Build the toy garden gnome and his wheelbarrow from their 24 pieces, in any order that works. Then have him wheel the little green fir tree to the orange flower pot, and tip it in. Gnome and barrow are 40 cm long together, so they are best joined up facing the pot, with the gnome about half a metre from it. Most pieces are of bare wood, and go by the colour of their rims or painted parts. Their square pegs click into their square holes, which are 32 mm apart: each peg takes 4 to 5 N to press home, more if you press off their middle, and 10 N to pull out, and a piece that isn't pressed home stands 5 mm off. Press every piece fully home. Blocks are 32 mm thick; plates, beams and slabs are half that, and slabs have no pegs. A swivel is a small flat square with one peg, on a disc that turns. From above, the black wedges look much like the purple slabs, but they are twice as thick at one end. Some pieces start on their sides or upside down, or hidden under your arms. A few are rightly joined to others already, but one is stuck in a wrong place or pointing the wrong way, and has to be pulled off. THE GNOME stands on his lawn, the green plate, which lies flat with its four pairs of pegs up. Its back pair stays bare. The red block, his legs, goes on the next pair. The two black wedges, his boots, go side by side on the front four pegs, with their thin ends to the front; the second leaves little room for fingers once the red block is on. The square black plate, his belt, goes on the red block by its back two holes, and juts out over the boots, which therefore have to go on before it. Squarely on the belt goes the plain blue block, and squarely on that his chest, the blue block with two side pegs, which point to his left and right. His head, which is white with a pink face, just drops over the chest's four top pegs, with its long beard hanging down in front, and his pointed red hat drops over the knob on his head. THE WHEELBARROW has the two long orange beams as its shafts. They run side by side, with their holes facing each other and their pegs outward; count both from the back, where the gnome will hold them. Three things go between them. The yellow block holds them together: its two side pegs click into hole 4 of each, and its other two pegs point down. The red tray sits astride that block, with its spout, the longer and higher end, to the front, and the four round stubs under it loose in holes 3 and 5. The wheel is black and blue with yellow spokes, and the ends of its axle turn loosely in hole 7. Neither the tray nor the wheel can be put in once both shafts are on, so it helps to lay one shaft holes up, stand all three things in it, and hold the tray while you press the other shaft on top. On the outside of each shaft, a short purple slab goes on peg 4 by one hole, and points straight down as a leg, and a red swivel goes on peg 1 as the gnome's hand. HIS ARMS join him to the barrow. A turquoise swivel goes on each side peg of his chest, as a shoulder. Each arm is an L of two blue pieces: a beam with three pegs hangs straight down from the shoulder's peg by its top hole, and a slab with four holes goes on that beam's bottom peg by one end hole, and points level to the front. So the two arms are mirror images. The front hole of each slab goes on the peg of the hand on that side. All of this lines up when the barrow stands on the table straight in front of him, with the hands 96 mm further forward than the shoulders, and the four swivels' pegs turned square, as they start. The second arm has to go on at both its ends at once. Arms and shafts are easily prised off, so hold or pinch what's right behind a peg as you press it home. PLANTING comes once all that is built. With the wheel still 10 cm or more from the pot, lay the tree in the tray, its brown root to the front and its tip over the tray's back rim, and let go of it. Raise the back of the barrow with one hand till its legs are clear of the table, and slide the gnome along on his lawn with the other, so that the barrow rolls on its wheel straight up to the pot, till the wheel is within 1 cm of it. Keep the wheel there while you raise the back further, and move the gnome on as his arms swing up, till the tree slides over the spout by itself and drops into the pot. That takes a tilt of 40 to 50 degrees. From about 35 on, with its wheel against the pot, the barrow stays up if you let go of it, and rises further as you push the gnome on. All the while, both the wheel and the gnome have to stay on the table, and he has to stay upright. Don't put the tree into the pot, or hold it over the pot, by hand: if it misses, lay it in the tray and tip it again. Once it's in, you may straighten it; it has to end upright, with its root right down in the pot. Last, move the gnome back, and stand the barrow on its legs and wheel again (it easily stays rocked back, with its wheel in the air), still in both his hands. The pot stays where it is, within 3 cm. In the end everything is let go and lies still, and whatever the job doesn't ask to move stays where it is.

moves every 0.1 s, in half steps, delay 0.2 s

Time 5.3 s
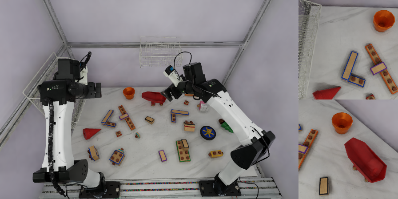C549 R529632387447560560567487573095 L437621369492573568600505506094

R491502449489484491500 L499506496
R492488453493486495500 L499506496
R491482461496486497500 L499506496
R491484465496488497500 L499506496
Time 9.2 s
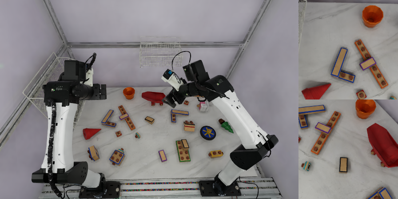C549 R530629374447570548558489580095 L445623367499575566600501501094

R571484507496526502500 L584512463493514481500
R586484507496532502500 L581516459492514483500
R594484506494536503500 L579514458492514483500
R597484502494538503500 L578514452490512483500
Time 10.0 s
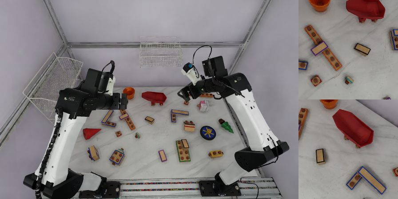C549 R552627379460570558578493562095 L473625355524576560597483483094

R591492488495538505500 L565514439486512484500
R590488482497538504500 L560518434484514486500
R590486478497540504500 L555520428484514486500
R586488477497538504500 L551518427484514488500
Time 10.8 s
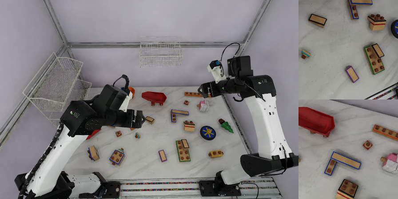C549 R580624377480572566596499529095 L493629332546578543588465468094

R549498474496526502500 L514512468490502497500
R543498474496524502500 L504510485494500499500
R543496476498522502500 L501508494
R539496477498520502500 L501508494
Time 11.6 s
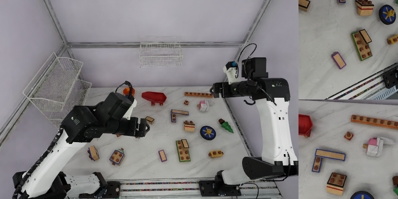C549 R591623373490573567599502512095 L496630326550578537586460468094

R528498480500516500500 L501506496
R522496483500512500500 L501506496
R516496486500510500500 L501504496
R513496488500508500500
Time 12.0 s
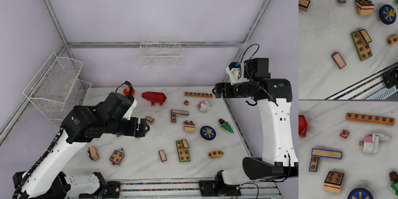C549 R594623372493574567600503508095 L496630326550578537586460468094

R511496491500508500500
R511496491502508500500
R511496491502508500500
R511496493502508500500
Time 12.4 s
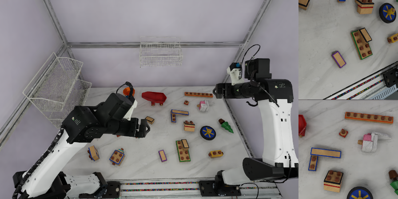C549 R594623372493574567600503507095 L497631325550579536586460468094

R511496493502506500500
R511496493502506500500
R511496493502506500500
R511496493502506500500
R509496493502506500500
R507496493
R505496495
R505498495
R505498495
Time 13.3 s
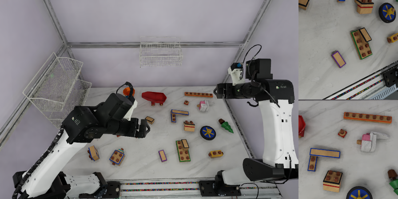C549 R595623371494574567600503506095 L497631325550579536586460468094

R505498495
R505498495
R505498495
R505498495
R506496497
R506498497
R506498497
R506498497
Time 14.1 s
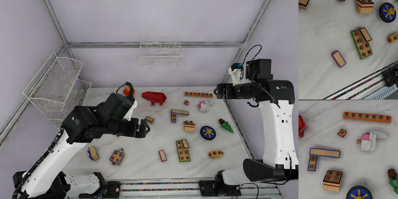C549 R595623371494574567600503505095 L497631325550579536586460468094

R506496499
R506496499
R513512474498504496500 L474512513503494508500
R520528451493506493500 L449524527506490513500
R526540434489506489500 L432532535509488519500
R529538428490506487500 L420534537511488523500
R529542428488504485500 L419534533511492525500
R529548430486504486500 L419534531509492525500
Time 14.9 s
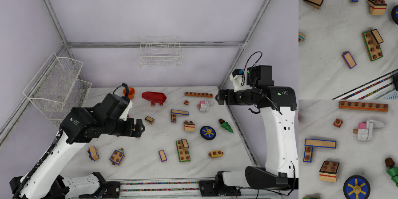C549 R597628363498577564600501502095 L490635328544581539590465472094

R527552430486504486500 L418534525508494527500
R527556430486504486500 L418536519508494527500
R525556430486502486500 L419538514506496528500
R524556432486502486500 L416538507504496528500
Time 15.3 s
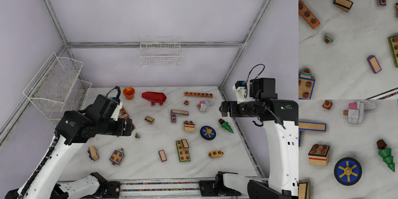C549 R601635352503580559600496499095 L477641332532584544594475478094

R522558433484502486500 L416538505502496530500
R522560435484502486500 L419538500500496528500
R522562433482502486500 L419540494498496529500
R520562435482502486500 L420540488496496529500
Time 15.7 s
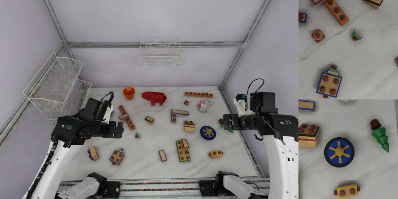C549 R604644341509584554600491498095 L464648333519587545598487484094

R518560439482502488500 L424538486495496527500
R514544456487500490500 L446526489497500521500
R511524472491500493500 L454524490496500519500
R506510487493498495500 L462520489496500517500
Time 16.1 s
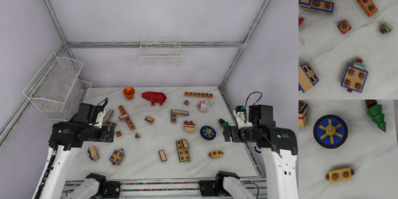C549 R606653331514586549599486496095 L453654331507590544599497489094

R505508493494498497500 L460522487494498515500
R505508493494500497500 L464516490496498515500
R503508496494500497500 L469514492496500513500
R503508494494500497500 L475512491495500511500
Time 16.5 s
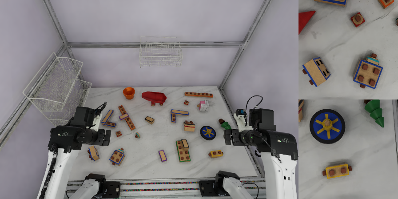C549 R607654329515586549599484496095 L447658329501591542599503490094

R503508494494500499500 L475512491495500509500
R503508494 L477510493497500508500
R503508494 L477510493497498508500
R501508496 L481510492497500508500
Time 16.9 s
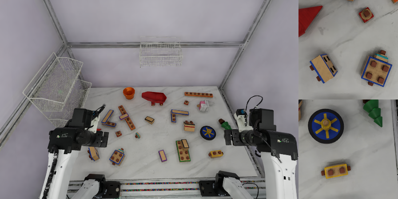C549 R607654329516586548599484496095 L444660328498592540599506491094

R501508496 L485506496497500506500
R499508496494498499500 L488502500499500506500
R499508496494498499500 L490500501
R499508496 L490500501
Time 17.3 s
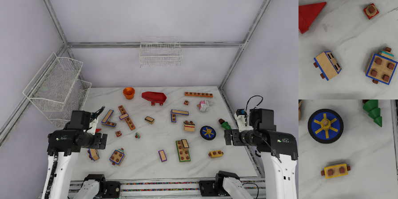C549 R607654329516586548599484496095 L443661326496592540599508491094

R501508496 L492500501
R501508494 L492500501
R501508496 L492500501
R501506496 L492500501
R502506498 L492500501
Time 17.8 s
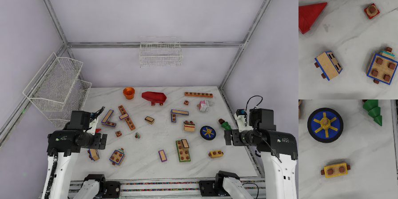C549 R607654329516586548599484496095 L442661326496591540599509491094

R502506498 L492500501
R502504498 L492500501
R502504498 L492500501
R500504498 L494500501
R500504498 L496500501
R500504498
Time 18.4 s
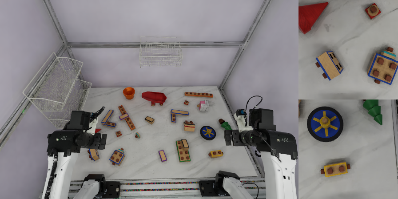C549 R607654329516587547599483496095 L442660326495591540599509491094

R502504498
R502504498
R502504498
R500504498
R500504498
R500504498
R502504498
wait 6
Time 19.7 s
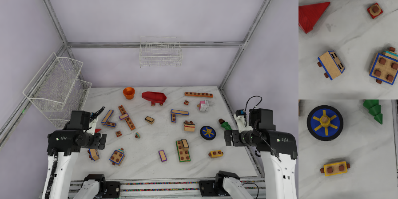C549 R607655329516587547599483497095 L441661326494591540599510491094

hold
hold
R491494525500510512461
R483486553499520524461
R475482576498530534480
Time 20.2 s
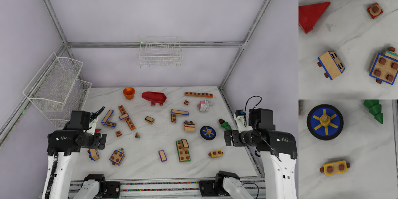C549 R607655329516587546599483497086 L441661326494591540599510491094

R471476586503536538500
R465476585505540542500
R463476587507544541500
R459476590507546541500
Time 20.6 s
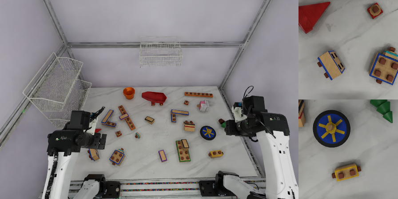C549 R606656339510593536599495486056 L441661326494591540599510491094

R457482592503546542500
R455490592501546540500
R453496593499546540500
R451500591497546539500
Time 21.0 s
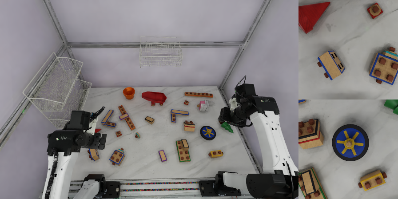C549 R601656352501595532593510466056 L441661326494591540599510491094

R451502591497546539500
R462496563500534528500
R462500561500534528500
R458502566496538529500
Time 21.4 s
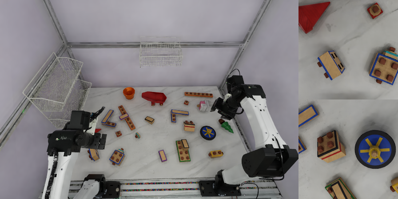C549 R596660365493596526582521446056 L441661326494591540599510491094

R463498559499530524500
R460510564495532525500
R458516562491534527500
R463506555495528523500
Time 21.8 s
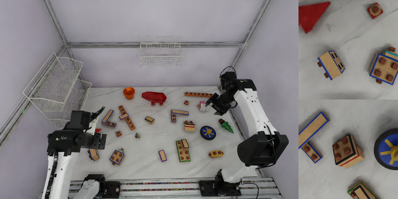C549 R591663373487596523570525434056 L441661326494591540599510491094

R457516558491532523500
R453520558489534524500
R458512550493530521500
R456524552489532522500
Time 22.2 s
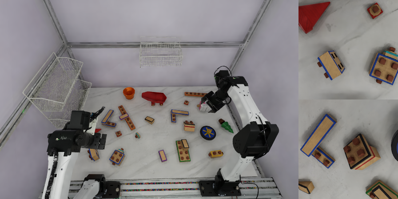C549 R587668380481596519558526423056 L441661326494591540599510491094

R454528552487536522500
R460520548490530519500
R454530548486530520500
R452534549485534522500
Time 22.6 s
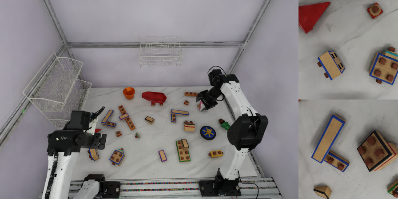C549 R582674388476596514544524413056 L441661326494591540599510491094

R457524544488528518500
R453536540482530518500
R451540541480534519500
R456530536484530516500
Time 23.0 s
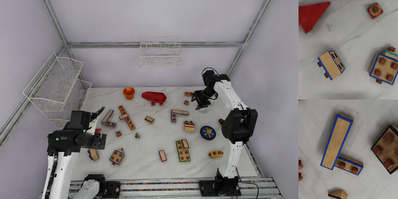C549 R577681394471595510530519407056 L441661326494591540599510491094

R453542530480532517500
R451542530480532517500
R456536532482530516500
R459538525486524514500
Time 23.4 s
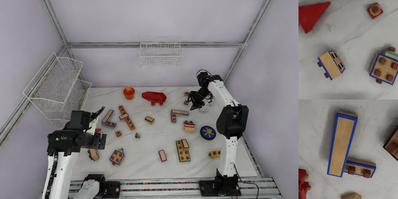C549 R572688399467594505516511402056 L441661326494591540599510491094

R464532517489520511500
R467526512491516509500
R471526510493512509500
R474530505491510507500
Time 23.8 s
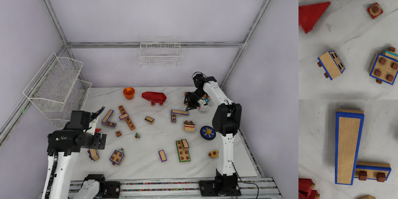C549 R567695402464593503505505400056 L441661326494591540599510491094

R478530503491508507500
R478526501491508505500
R478526499491508505500
R478526499491506505500
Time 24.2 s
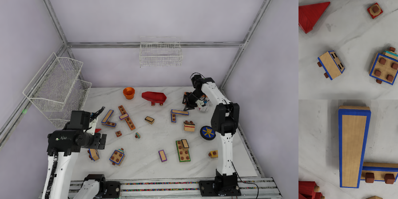C549 R565698404462593503501504400056 L441661326494591540599510491094

R480526499491506505500
R484520498491504505500
R485514496493504505500
R487508496495504505500
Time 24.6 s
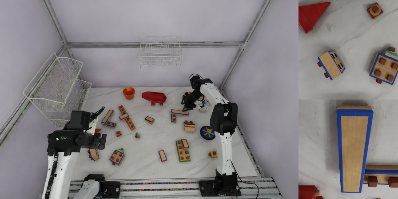C549 R564700404462592502499502400056 L441661326494591540599510491094

R488502498497502504500
R487502496497502504500
R487502496495502505500
R487502496495502505500
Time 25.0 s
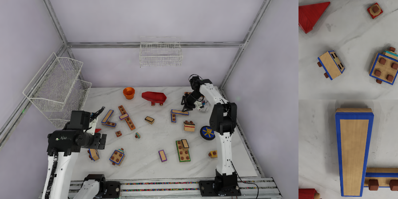C549 R564701405462592502498501400056 L441661326494591540599510491094

R487502494495502505500
R487502496495502505500
R487502496497502504500
R487502496495502505500
R489502495495502505500
R489502493495502505500
R489502495495502505500
R489502495494502503500
R489502495494502503500
R489502495
R490502497
R490502497
R490502497
R490502497
R490502497
R490502497
R490500497
R490498497
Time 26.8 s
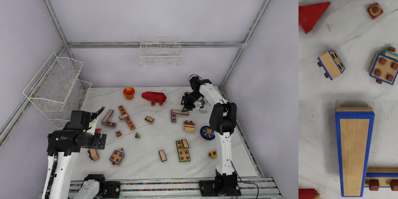C549 R564702405461592501498501400056 L441661326494591540599510491094

R490498497
R479516497
R471530496497502504500
R469536494497502504500
R471540496497502504500
R478534501
R484532502
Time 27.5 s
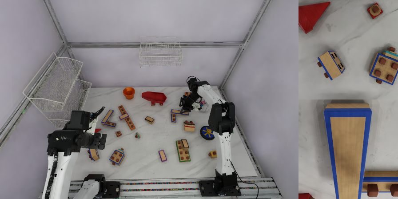C549 R561705403461592500498499400056 L441661326494591540599510491094

R486532502
R488524500
R486524500
R487524496
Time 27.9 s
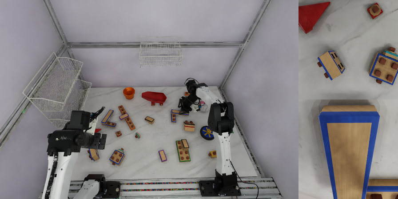C549 R559709404461592501498500400056 L441661326494591540599510491094

R485528494
R487530494494500503500
R487524496
R489518495
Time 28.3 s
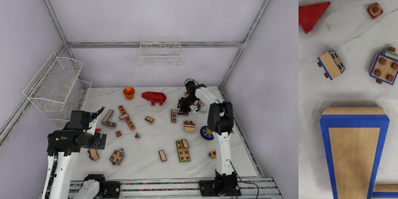C549 R559711404460592502498501400056 L441661326494591540599510491094

R491510495
R491506495
R491506495
R491506495
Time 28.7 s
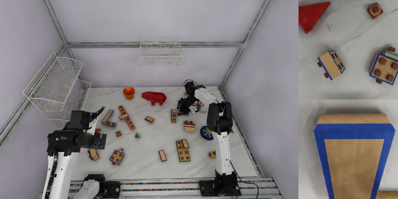C549 R558713404460592501498500400056 L441661326494591540599510491094

R491506495
R491506495
R491506495
R491506495
R493508495
R493508495
R495508495
R495508495
R495508495
R495508495
R495508495
R495508495
R495508495
R495508495
R495506495
R495504495
R498502496
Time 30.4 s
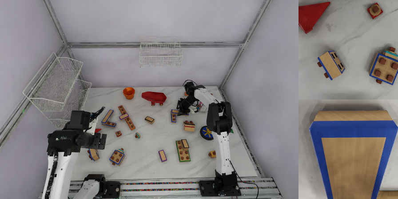C549 R558713404460591500498499400056 L441661326494591540599510491094

hold
hold
hold
R502500500500502500460
R502500500500500500460
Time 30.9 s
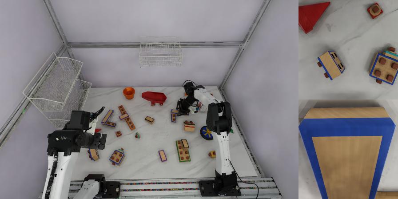C549 R557714404459591500498499400056 L441661326494591540599510491094

R502500500500500500463
R502500500500500500471
R502500500500500500471
R502500500500500500471
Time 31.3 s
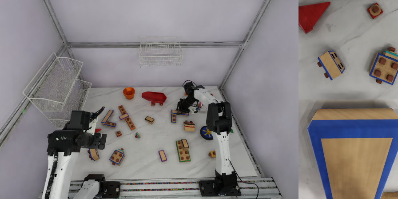C549 R557714404459591500497499400031 L441661326494591540599510491094

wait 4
R500486500 L521502503500496484461
R500472500 L541502507500492470461
R494442503504496501490 L556500509499488460481
R486414504511492505490 L560498510498486454500
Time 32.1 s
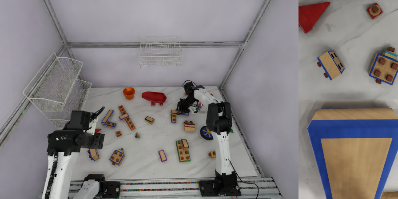C549 R557714404459591500497498400031 L442661326496592540599508492065

R485412506513492504490 L552496509499488460500
R468410502523482509490 L554494509497486458500
R454400500534474514490 L560490510496486454500
R442388501545466518490 L566486512493484448500
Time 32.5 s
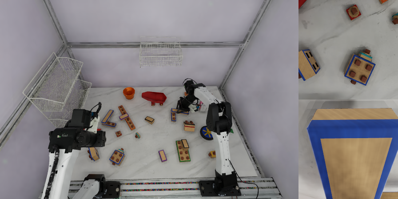C549 R556709404459591499499499400031 L449661327510592538599490498055

R436384504551464522490 L572484511493484446500
R436388506555462521490 L572478509491484445500
R436394506557462521490 L573474507491484443500
R438396504557462521490 L571470507487484443500
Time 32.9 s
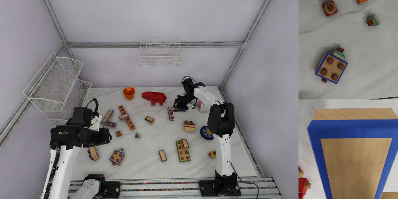C549 R549700402452588505512512401031 L457660328527590536595469507055

R438392502559462523490 L569468505485486443500
R439388500561462522490 L569466503483486444500
R441384496563462522490 L567464501483488444500
R441380494565462522490 L566460500481488446500
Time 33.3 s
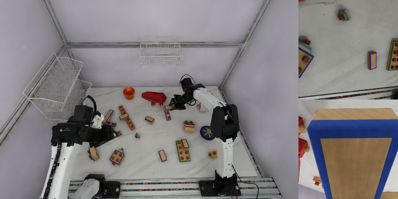C549 R540693399444582511526530408031 L466657328545583532583447518055

R442380489565462522490 L564456498479490446500
R444380485566462524490 L562454496477492447500
R447382483566462524490 L558450497475492445500
R449380478568462524490 L556448495473492445500
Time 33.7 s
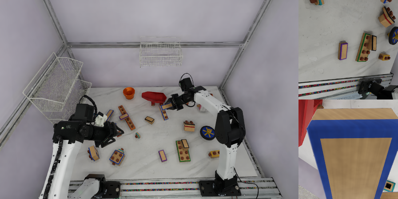C549 R533684395435574517537550422031 L474653328562573528567432530055

R448380474568462524490 L556444493473494445500
R452378468570462523490 L551442491471496447500
R453378466570462523490 L549440492471498447500
R457378461570464523490 L545438490469498448500
